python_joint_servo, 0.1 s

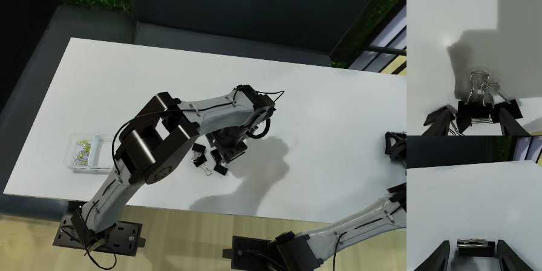R joints -60 152 106 7 -58 -30, 424 -668 17, 94 8 -33, 6 -100 -7, 57. L joints -47 131 104 -72 0 0, 268 -64 29, -11 13 -99, -74 -67 -1, 59. Camera -14 7 712, 44 -2 -90, 12 -99 8
right.servo_j([-1.040, 2.649, 1.850, 0.126, -1.019, -0.520])
right.gripper.move(0.057)
left.servo_j([-0.829, 2.284, 1.807, -1.264, -0.006, -0.004])
left.gripper.move(0.059)

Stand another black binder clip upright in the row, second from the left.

right.servo_j([-1.039, 2.652, 1.852, 0.122, -1.002, -0.518])
right.gripper.move(0.058)
left.servo_j([-0.822, 2.249, 1.741, -1.216, 0.015, -0.020])
